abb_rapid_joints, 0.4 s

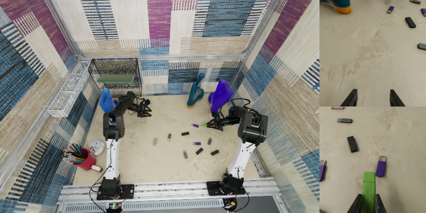R joints -21 124 85 -66 -56 -108, 378 -297 68, 14 83 -55, 98 -18 -3, 17. L joints -6 142 122 -61 56 80, 491 118 86, 0 -84 -54, -100 -1 1, 41. Camera -120 53 896, 64 -1 -77, -3 -100 -1
T_ROB_R: MoveAbsJ [-20.5,124.2,85.4,-66.5,-55.8,-107.6], vmax, fine, tool0;
T_ROB_R: g_MoveTo 17.3;
T_ROB_L: MoveAbsJ [-5.7,142.4,122.1,-60.7,56.3,79.5], vmax, fine, tool0;
T_ROB_L: g_MoveTo 40.6;

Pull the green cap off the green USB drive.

T_ROB_R: MoveAbsJ [-13.1,114.1,71.4,-52.1,-57.0,-95.9], vmax, fine, tool0;
T_ROB_R: g_MoveTo 2.2;
T_ROB_L: g_MoveTo 39.8;
